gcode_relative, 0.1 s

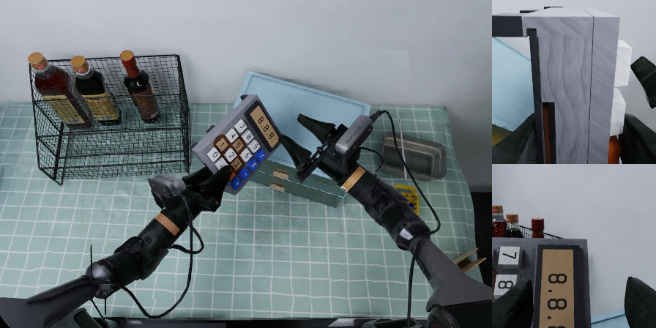R 368 -102 313, 66 75 6, 75 -67 3, 52. L 300 48 265, 78 -63 -1, -46 -59 67, 43. Camera -1 1 937, 43 -1 -90, 0 -100 1

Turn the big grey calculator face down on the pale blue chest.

T1 G91 G1 X7.9 Y-6.3 Z0.8 A-1.7 B-0.6 C-2.4 S53.8
T2 G91 G1 X2.1 Y-1.2 Z-0.5 A2.2 B-1.8 C0.2 S0.0
